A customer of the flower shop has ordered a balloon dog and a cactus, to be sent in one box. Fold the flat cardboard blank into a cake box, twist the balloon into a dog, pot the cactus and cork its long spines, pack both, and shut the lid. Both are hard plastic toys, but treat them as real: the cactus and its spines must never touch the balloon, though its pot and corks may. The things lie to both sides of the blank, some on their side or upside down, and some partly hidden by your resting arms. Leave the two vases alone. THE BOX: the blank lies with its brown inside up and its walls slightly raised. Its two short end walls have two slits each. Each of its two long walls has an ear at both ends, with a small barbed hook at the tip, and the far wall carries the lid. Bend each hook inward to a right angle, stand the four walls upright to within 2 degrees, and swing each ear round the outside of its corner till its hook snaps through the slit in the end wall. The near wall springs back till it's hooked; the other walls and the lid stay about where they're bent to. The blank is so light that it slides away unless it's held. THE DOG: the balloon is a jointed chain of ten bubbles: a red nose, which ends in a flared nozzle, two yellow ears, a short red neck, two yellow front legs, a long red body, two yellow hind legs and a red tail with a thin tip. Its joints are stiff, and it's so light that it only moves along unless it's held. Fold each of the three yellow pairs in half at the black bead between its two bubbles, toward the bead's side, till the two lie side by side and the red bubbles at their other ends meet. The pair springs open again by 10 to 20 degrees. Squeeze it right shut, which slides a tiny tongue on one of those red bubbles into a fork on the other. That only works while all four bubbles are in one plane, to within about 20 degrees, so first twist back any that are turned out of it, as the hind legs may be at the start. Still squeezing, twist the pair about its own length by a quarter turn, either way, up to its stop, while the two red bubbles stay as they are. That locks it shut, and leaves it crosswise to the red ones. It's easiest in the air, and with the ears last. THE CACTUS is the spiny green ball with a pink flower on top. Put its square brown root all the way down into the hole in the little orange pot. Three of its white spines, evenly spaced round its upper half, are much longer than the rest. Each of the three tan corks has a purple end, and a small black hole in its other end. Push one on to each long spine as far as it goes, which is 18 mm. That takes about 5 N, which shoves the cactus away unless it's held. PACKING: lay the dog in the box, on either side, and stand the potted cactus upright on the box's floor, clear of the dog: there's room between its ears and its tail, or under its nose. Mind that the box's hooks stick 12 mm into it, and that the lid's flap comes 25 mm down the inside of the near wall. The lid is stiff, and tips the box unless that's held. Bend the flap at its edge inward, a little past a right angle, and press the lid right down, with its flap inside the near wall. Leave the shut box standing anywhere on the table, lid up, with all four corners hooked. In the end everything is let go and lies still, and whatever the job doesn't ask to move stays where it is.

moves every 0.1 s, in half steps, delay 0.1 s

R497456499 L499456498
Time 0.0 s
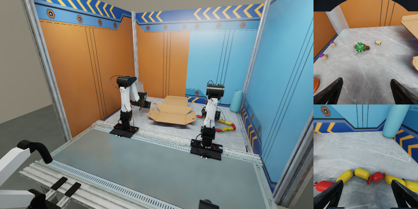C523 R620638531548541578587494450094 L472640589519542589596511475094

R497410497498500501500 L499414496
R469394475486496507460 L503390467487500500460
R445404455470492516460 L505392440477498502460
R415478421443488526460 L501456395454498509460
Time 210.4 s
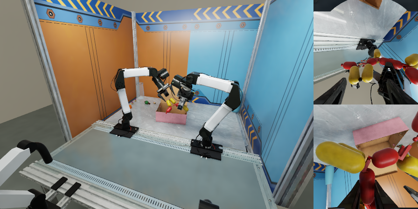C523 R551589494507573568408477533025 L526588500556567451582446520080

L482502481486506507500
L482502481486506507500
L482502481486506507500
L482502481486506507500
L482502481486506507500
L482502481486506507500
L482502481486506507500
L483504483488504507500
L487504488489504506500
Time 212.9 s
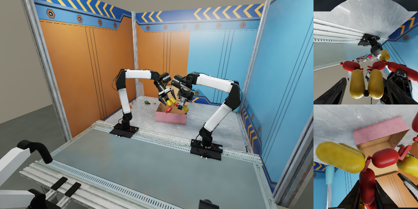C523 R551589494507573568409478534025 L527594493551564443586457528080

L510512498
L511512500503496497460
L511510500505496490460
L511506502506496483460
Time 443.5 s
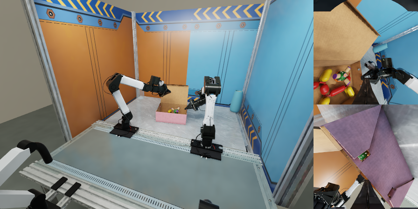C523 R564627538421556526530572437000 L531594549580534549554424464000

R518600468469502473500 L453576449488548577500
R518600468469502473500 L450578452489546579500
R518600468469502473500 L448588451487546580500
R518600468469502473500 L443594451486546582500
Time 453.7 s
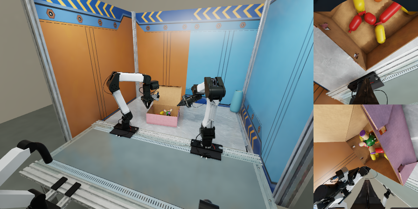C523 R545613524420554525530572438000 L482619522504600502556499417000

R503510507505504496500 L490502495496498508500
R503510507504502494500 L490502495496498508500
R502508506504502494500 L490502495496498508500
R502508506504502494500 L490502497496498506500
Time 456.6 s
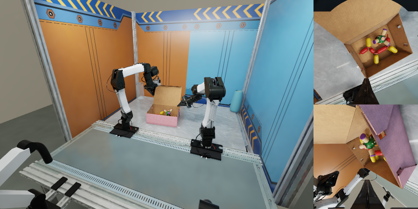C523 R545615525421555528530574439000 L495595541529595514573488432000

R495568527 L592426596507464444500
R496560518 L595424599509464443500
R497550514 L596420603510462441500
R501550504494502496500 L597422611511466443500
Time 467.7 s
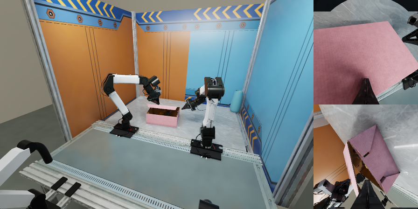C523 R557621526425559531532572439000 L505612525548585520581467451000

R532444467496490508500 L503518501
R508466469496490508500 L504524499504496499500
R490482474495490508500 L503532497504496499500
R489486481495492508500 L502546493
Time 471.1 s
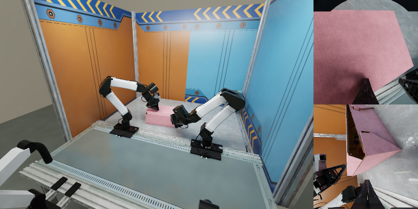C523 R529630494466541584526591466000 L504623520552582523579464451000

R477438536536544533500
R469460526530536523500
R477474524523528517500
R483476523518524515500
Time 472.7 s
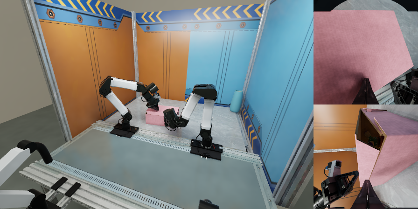C523 R519626502483519597505598482000 L504623520552582523579464451000

R500498506503504497500
R500498506503504497500
R500500506503504497500
R500500506503504497500
R500500506
R502500506
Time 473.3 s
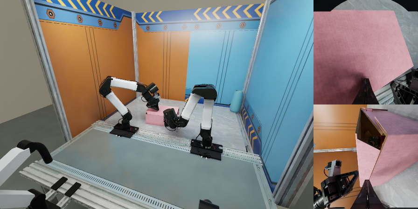C523 R519626502483518597505598482000 L504623520552582523579464451000

R502500506
R502500506
R502500506
R502500506
R502500506
R502500506
R502500506
R503500503
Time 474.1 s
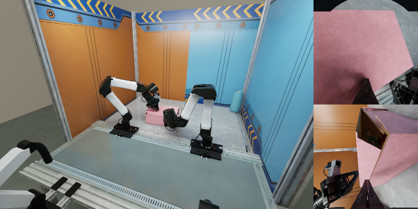C523 R519626502483518597505598482000 L504623520552582523579464451000

R505498502
R504498500
R504498500
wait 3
R505502509
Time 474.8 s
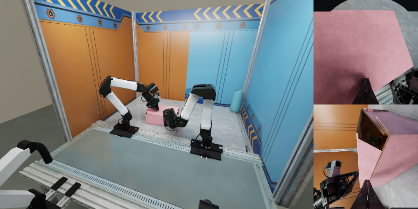C523 R519626502484518597506598483000 L504623520552582523579464451000

R506504515501500502500
R506506517
R502508512
R501508508497496499500
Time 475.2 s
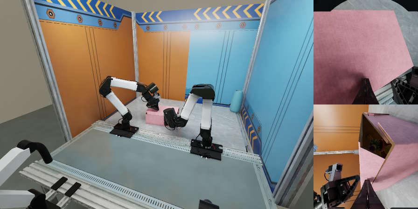C523 R520626505486516598504599484000 L504623520552582523579464451000

R504510511
R507510512 L500504500
R507510514497500497500 L497508499499500503500
R506512511 L497512497
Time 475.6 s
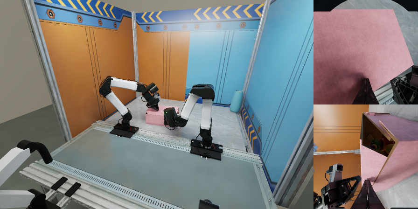C523 R520625506486516598503599484000 L504623521552583523579464451000

R505512509 L494516496498500505500
R507512506 L492520495498500507500
R507512506 L492524495496500508500
R507512506 L489528493497502510500
R507512506 L486530492495502510500
R507512506 L486528492497502510500
R505512507 L486528492497500510500
R507512506 L486528492497500510500
R507512506 L486528492497500510500
R507512506 L486528492497502510500
R507512506 L486528492497502510500
R507512506 L486528492497502510500
R507512506 L486528492497500510500
R503510497499500498500 L486526492497502510500
R500506489501500502500 L486528492497502510500
R500510489 L494500496498500505500
R501514491 L500472500501500502500
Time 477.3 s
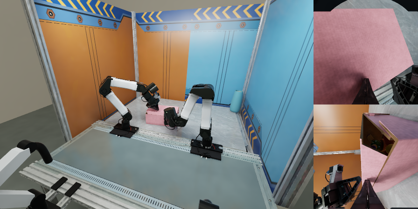C523 R520625506486516598503599485000 L504623521551583523580464451000

R502514493 L521476522496500508500
R502510493 L540486545494500513500
R502508495 L556488558498500511500
R502508495 L565490570501502508500
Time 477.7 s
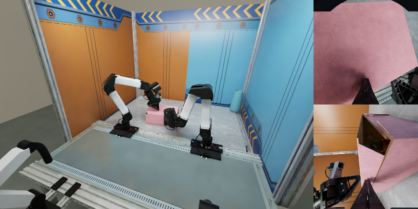C523 R520626506487515598502599485000 L505623521543588518583469453000

R502510495 L568490573501504508500
R502510495 L566490574503504507500
R504510494 L571490576503504507500
R500500500500500500500 L500500500500500500500
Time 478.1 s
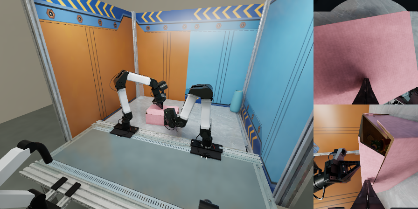C523 R520626506487515598502599485000 L513624531532594512587477456000

L500500500500500500500
L484498491504498494500
L496498501
L504498505
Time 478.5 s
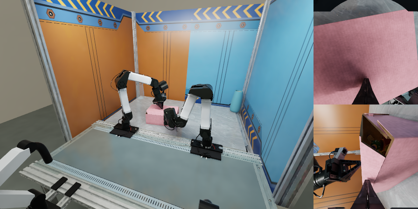C523 R520625506487515598502599485000 L513624531530595510587477456000

L505498507
R496502491 L504474505
R495502481 L502450506
R496506484 L523452528504500500500
R500510494 L554456559509500496500
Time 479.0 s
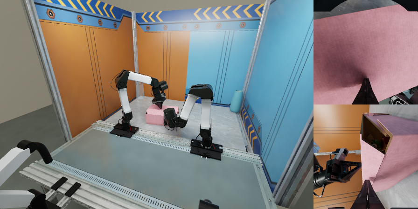C523 R520625505487514598502599486000 L510623529526596507588480457000

R504512500 L562468562512500493500
R503510501 L561480571512500493500
R502506499 L564476579515502494500
R502504499 L563470572515502490500
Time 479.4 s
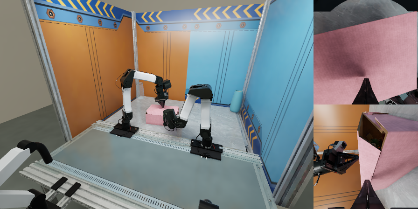C523 R519626504487515598503599486000 L516622535520598505589484457000

R502504499 L567472577518502491500
R502504499 L564474581517502494500
R502504499 L560472576518502491500
R502504499 L552486570518502491500
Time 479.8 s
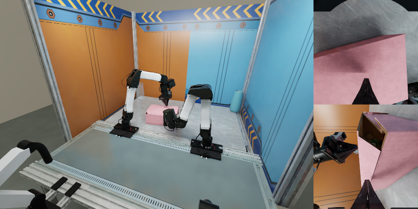C523 R519626504487515598503599486000 L523622541518598504589486456000

R502504499 L541494559516502492500
R502504499 L542502555517500489500
R502504499 L541508553518500487500
R502504499 L534504545518500487500
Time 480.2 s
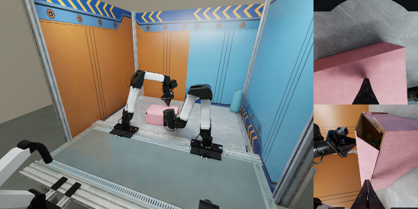C523 R519626504487515598502599485000 L527625546516599503588487455000

R502502499 L532502539518500485500
L527506537518498487500
L524510536518498487500
L517524528512498493500
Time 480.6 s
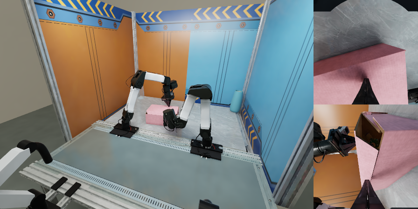C523 R519626504487515598501599485000 L528626547517598504588487455000

L508536521509500501500
L501546515505500507500
L496554512502500510500
L493562509500500513500
L491562510500500513500
L489566506499500515500
L487570505497500516500
L484574504496500518500
L481580501494500519500
L478584500493500522500
L476586498493500522500
L478586498493500522500
L478586498493500522500
L480582499493500522500
L478584500493500522500
L478584498493500522500
L476586498493500522500
L476586498493500522500
L478584498493500522500
L478582500493500522500
R504500505 L478582493493502522500
R507500508500502500500 L474584488489502523500
R509500512 L473586485489502523500
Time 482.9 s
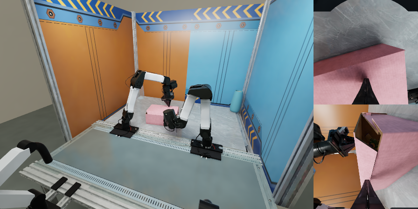C523 R520627504487515598502599485000 L528626547518598504588486455000

R507498512500504500500 L474584482488502524500
R507496512 L473584478486502525500
R510498515502504499500 L471582474485504523500
R511496519 L472582470483504523500
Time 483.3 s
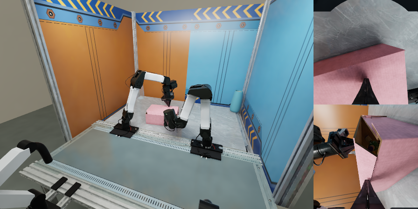C523 R521627505488515598502599485000 L528626547518598504588486455000

R515498522502508499500 L470584464481504524500
R518498525502510499500 L470584460479506525500
R521500526502510499500 L469584456479506525500
R524500529502512499500 L468584454478506526500
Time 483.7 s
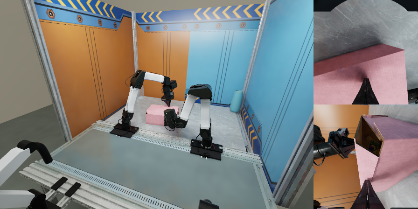C523 R521627506488515598502599485000 L528626547518598505588486455000

R526500529502514499500 L467584451476506526500
R518502521501510497500 L467584452478506526500
R517500517502510499500 L467584452478506526500
R517500517502510499500 L467584452478506526500
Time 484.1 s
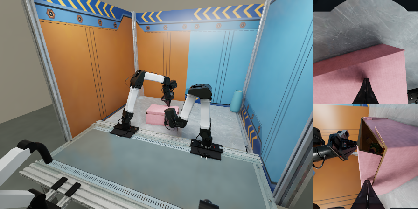C523 R522627508489515598502599485000 L528626547518598505588486455000

R517500517502510499500 L467584452476506528500
R517500517502510499500 L467584452476506528500
R517500517502510499500 L467582452476506528500
R517500517502510499500 L467584452476506528500
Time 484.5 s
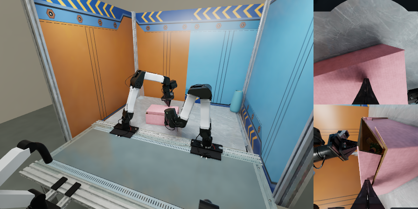C523 R522627508489515598502599485000 L528626547518598505588486455000

R517500517502510499500 L467584451476506528500
R516500515502510499500 L467584451476506528500
R516500515502510499500 L467584452476506528500
R516500515502510499500 L467584452476506528500
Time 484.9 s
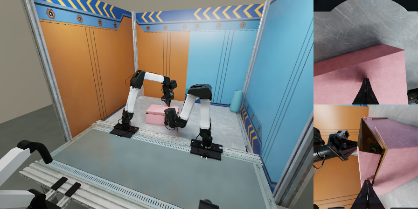C523 R522627508489515598502599485000 L528626547518598505588486455000

R508500504502504499500 L473582478486502525500
R497500493500498500500 L475582503494500524500
R495500476 L482560503496500517500
R492496460 L487540500498500511500
R490492450 L494518500501500504500
R494490449 L500498500504500499500
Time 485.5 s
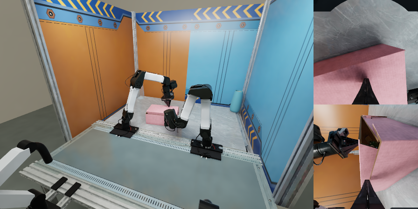C523 R521627504487515598504599485000 L528626547518598505588486455000

R503494469499508503500 L499474496
R506496487501508502500 L496450495
R504494500501508504500 L482444470506500498500
R501492502501506504500 L482440458513498489500
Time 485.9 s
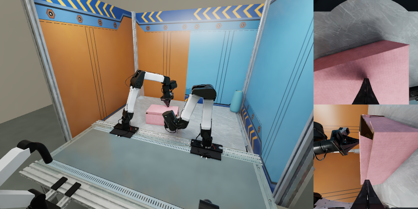C523 R520627498487516598505599485000 L526625544514599501588488455000

R498492501501504504500 L479444444517498483500
R496492501501504504500 L476444443523496481500
R494490502500504506500 L481448449524492478500
R494490502500504506500 L483460455524490478500
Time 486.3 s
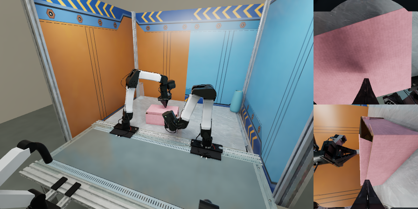C523 R521627498488516598505599485000 L519621531513599500587489452000

R494490502500504506500 L492478473522490479500
R494488502502502506500 L505488490522490479500
R494488502502502506500 L517500506519490478500
R494486502503502507500 L523506511519492478500
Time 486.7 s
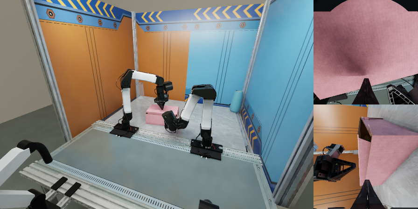C523 R521628498488517598506599484000 L512622521512599502588491453000

R494486502503502507500 L525502516518494478500
R494486502503502507500 L527496520516494481500
R494488502502502506500 L524502519514496486500
R494488502502502506500 L519508516513496489500
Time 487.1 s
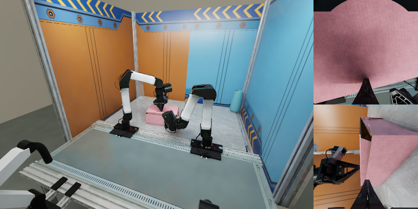C523 R521628498488516598505599484000 L511625520513599504588490454000

R494488502502502506500 L521512516513498489500
R494488502502502506500 L521512516513498489500
R494488502502502506500 L522510518513498489500
R494488502502502506500 L522512518511498489500
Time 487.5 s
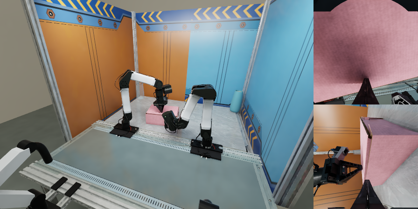C523 R521627498488516598505599484000 L511627520513599505588490454000

R494488502502502506500 L521512516511498489500
R494490502 L518518515511498489500
R496492501 L511524513509498495500
R498496501 L506530511508498499500
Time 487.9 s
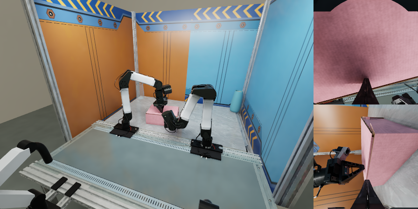C523 R520626499489515598503599485000 L511628520515599506588489454000

L499538509506498504500
L494544507505498509500
L494544507505498509500
L494544507505498509500
L506530511507498502500
L516518513509498495500
L526504518509498490500
L533492520511498485500
L533478520511498485500
L533468520511498485500
L531460520511498485500
L536452521511498483500
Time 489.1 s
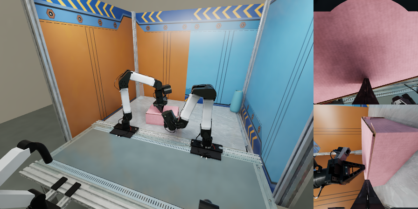C523 R520626499489515598503599485000 L511627520515599506588490454000

L536452521513498482500
L533454520513498482500
L533456520511498483500
L533456520511498483500
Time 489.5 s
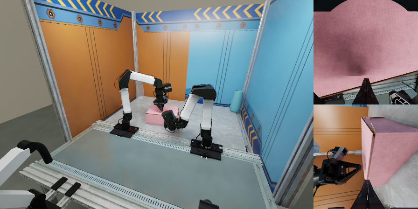C523 R520626499489515598503599485000 L512624520515599506588489454000

L533454520513498482500
L533462520513498482500
L533468520513498482500
L534472522513498482500
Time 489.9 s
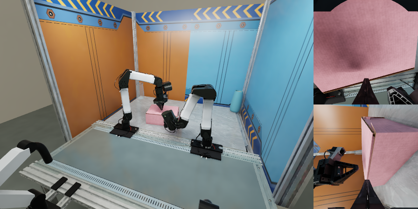C523 R520626499489515598503599485000 L511622520515599506588490454000

L536472521513496482500
L536472521513496482500
L536472523512498481500
L536472523512498481500
